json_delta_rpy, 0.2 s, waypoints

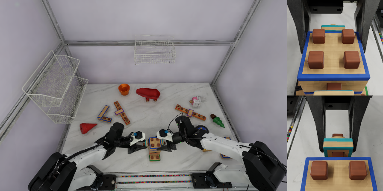R 169 -26 119, -5 87 -50, 100 6 0, 63. L 165 49 114, 4 -92 -39, -100 -5 1, 31. Camera -127 62 878, 65 -1 -76, -2 -100 0

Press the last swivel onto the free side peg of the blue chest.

{"right": {"position": {"x": -0.4, "y": 0.0, "z": -1.3}, "rotation": {"roll": -0.2, "pitch": 0.3, "yaw": -0.1}, "grip": 0.23}, "left": {"position": {"x": -0.4, "y": -2.3, "z": 4.2}, "rotation": {"roll": -0.8, "pitch": -2.3, "yaw": -0.4}, "grip": 0.00}}
